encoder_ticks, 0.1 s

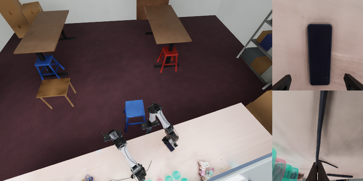R joints 18 134 107 -50 -24 104, 452 -5 29, 6 46 -88, -99 -9 -12, 3. L joints 21 84 52 -43 2 5, 270 334 63, 23 6 -97, 28 -96 0, 92. Camera 587 -136 1597, -56 18 -81, 31 95 0
2253,3568,3265,1480,1770,3226,3,2287,3002,2634,1558,2072,2103,92

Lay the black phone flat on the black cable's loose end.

2253,3568,3265,1480,1770,3226,0,2278,3036,2628,1599,2069,2092,86
